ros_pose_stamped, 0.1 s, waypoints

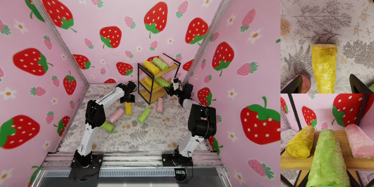R 513 -297 209, 79 59 -18, 59 -81 -4, 44. L 438 54 89, 24 3 -97, 6 -100 -1, 81. Camera -52 -56 799, 64 0 -77, -1 -100 0
right_pose: {position: {x: 0.5135, y: -0.2966, z: 0.2085}, orientation: {x: -0.734, y: -0.227, z: -0.604, w: 0.212}}
right_gripper: {position: 0.0442}
left_pose: {position: {x: 0.4383, y: 0.0539, z: 0.0889}, orientation: {x: -0.992, y: -0.028, z: -0.119, w: 0.010}}
left_gripper: {position: 0.0811}

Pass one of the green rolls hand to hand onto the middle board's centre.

right_pose: {position: {x: 0.5758, y: -0.2632, z: 0.2005}, orientation: {x: -0.733, y: -0.218, z: -0.615, w: 0.190}}
right_gripper: {position: 0.0163}
left_pose: {position: {x: 0.4383, y: 0.0539, z: 0.0909}, orientation: {x: -0.992, y: -0.029, z: -0.121, w: 0.009}}
left_gripper: {position: 0.0816}
